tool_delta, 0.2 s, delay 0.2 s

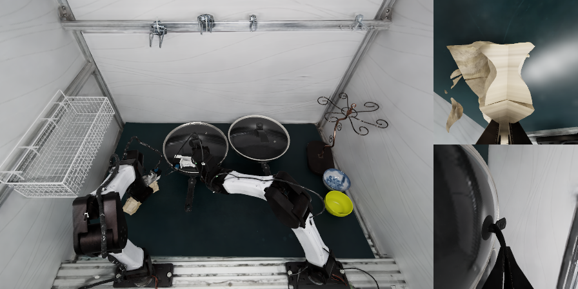R -76 698 579, -27 20 94, -5 -98 19, 5. L -308 820 400, -11 99 6, 82 13 -56, 8. Camera 883, 1 76 65, 100 -1 0

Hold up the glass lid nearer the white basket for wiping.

R500485505501501499495 L496511518494500499492
